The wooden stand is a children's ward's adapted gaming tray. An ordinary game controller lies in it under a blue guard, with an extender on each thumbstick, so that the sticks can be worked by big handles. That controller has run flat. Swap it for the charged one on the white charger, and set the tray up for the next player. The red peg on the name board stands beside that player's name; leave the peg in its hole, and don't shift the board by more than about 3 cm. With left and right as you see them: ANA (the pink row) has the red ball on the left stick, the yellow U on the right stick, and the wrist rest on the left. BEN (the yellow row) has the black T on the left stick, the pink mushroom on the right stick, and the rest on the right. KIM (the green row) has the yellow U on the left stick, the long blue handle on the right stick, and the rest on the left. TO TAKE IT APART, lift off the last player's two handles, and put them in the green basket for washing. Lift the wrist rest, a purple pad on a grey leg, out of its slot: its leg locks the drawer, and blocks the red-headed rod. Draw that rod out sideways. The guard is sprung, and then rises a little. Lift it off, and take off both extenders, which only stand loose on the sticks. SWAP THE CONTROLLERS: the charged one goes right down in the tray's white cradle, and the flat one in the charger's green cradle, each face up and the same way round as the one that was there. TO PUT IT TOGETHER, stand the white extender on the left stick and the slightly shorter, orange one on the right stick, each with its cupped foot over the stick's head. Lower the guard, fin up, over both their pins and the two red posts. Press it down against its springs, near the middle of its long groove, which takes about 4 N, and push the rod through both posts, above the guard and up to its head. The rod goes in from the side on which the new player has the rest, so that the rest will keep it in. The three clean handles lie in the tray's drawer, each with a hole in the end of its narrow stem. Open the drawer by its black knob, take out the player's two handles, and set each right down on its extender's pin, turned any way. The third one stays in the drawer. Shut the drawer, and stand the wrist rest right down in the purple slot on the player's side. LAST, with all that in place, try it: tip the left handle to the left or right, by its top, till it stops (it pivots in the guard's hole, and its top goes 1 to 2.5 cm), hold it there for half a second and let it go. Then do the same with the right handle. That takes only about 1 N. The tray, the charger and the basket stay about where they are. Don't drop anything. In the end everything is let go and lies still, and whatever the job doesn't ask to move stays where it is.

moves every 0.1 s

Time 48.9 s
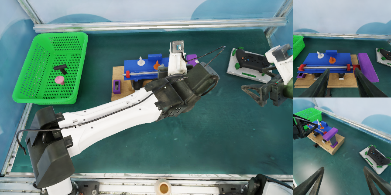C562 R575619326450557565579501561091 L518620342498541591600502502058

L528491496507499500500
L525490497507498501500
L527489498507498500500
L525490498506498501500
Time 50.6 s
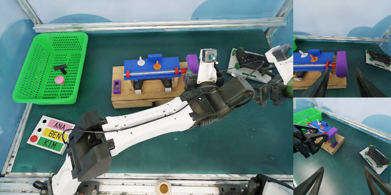C562 R575619326450557565579501561091 L537621339500532595600501500058

L500493500502499503500
L499493499502499503500
L499493499501499503500
L499493499501499503500
L499493499501499503500
L499494499501499503500
L499494499501499503500
L499494499501499503500
L499494499501499503500
L499494499501499503500
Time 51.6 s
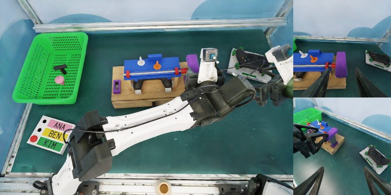C562 R575619326450557565579501561091 L537620340499531595600500501058

L498495499501499503500
L498498498501499503500
L499501499
L499501499
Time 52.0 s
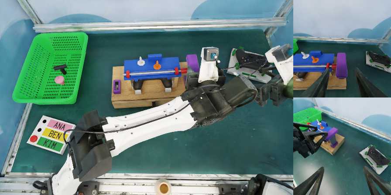C562 R575619326450557565579501561091 L537619339498530595600501502058

hold
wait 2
L497507505
L496514511499499501500
L496521516
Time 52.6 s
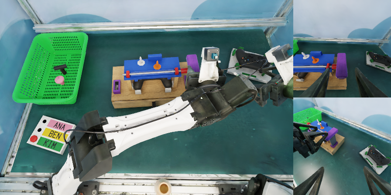C562 R575619326450557565579501561091 L537619340498529596600502502058

L496526517
L496526516
L498522514
L501518511
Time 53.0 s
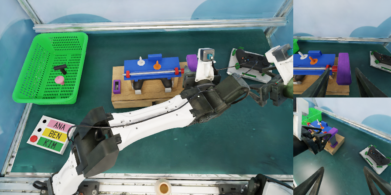C562 R575619326450557565579501561091 L535625344495529596600504504058

L502517510
L502516509
L501517509
L501518509
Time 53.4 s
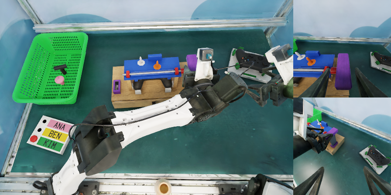C562 R575619326450557565579501561091 L535626346495529596600503504058

L501518509
L501518508
L501516506
L501513504
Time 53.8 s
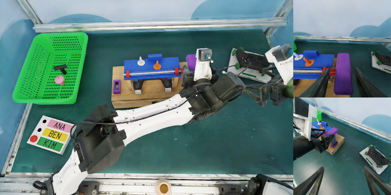C562 R575619326450557565579501561091 L535628347495529596600503504058

L501512503
L501511503
L501511503
L501511503
L501511503
L501511503
L501511503
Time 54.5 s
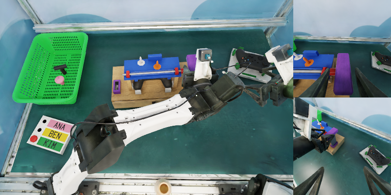C562 R575619326450557565579501561091 L535629347495529596600503504058

L501511503
L500510503
L500506502
L501503501
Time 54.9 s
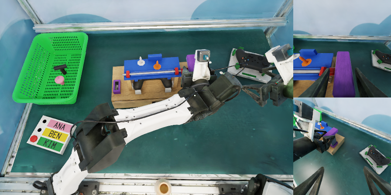C562 R575619326450557565579501561091 L535631348497530595600503503058

hold
hold
hold
L500500500500500500495
L500500500500500500495
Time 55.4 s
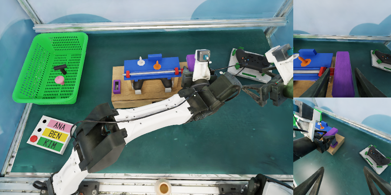C562 R575619326450557565579501561091 L536631348497531595600502502055

L500500500500500500495
L500500500500500500495
L500500499500500500495
L500500500500500501495
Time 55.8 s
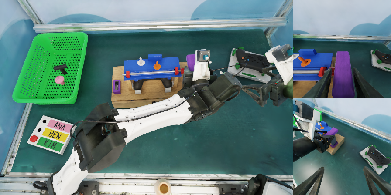C562 R575619326450557565579501561091 L536631348497531595600502502048

L500500500500500500495
L500500500500500500495
L500500500500500500495
L500500500500500500495
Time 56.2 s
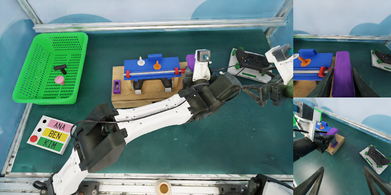C562 R575619326450557565579501561091 L536631348497531595600503502041

L500500500500500500495
L500500500500500500495
L500500500500500500495
L500500500500499500495
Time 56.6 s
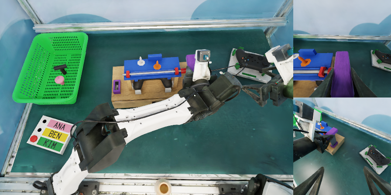C562 R575619326450557565579501561091 L536631348497531595600503502036

L500500500500499500495
L500500500500500500495
L500499500500500500508
L500493500
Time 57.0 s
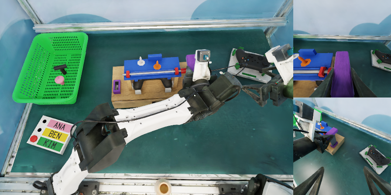C562 R575619326450557565579501561091 L536631348497531595600503502036

L500486500
L500480500
L500473500
L500467499
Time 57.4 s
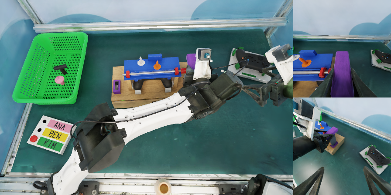C562 R575619326450557565579501561091 L536629348497532595600504502036

L499464499
L501462498
L503459496
L505456496
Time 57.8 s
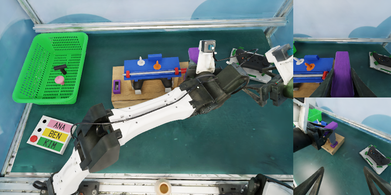C562 R575619326450557565579501561091 L537621349497532595600504502036

L504457497
L501469497
L498482495
L497491495
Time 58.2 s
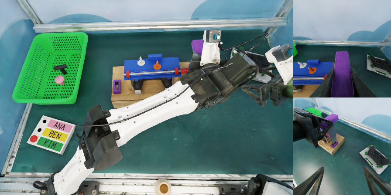C562 R575619326450557565579501561091 L538614349497532595600504502036

L498491495
L499489496
L500487496502499498500
L500486496502499497500
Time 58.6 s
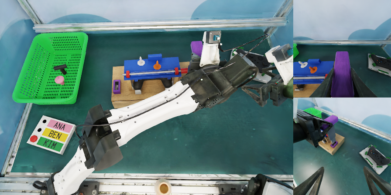C562 R575619326450557565579501561091 L537615349497532595600506501036

L500486496502499497500
L500485496502499497500
L500485496503499497500
L501485496503499497500
